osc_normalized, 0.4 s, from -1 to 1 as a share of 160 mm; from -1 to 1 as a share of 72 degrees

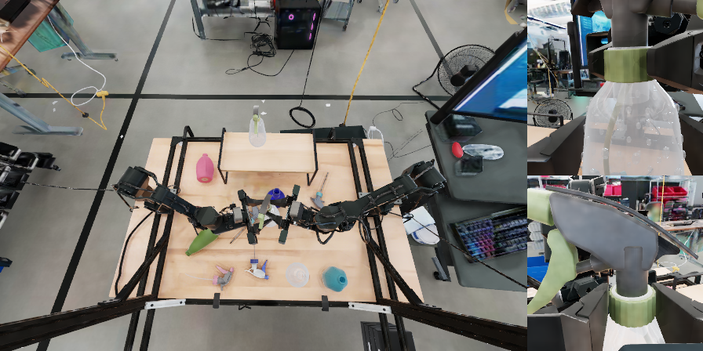R -72 4 294, 30 95 -6, 95 -30 1, 28. L -72 -4 253, 26 -95 18, -96 -27 -1, 55. Camera -253 8 928, 42 1 -91, 1 -100 0

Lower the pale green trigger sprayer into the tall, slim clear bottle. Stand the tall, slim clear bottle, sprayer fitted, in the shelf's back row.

[-0.017, 0.002, 0.011, 0.005, -0.003, -0.015, 1.00, -0.024, -0.002, -0.006, 0.000, -0.007, 0.014, 0.64]
